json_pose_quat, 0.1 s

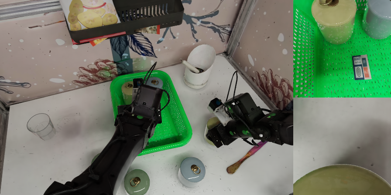R 313 -228 67, 46 9 -89, 23 -97 2, 79. L 444 37 142, 69 -10 -72, -20 -98 -5, 85. Camera 68 131 717, 58 -19 -79, -32 -95 0
{"right": {"position": [0.313, -0.228, 0.067], "rotation": [0.021, -0.964, -0.116, -0.238], "gripper": 0.079}, "left": {"position": [0.444, 0.037, 0.142], "rotation": [0.014, 0.922, -0.101, 0.374], "gripper": 0.085}}

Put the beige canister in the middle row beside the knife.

{"right": {"position": [0.327, -0.224, 0.083], "rotation": [0.032, -0.952, -0.116, -0.281], "gripper": 0.063}, "left": {"position": [0.496, 0.027, 0.152], "rotation": [0.003, 0.901, -0.031, 0.433], "gripper": 0.087}}
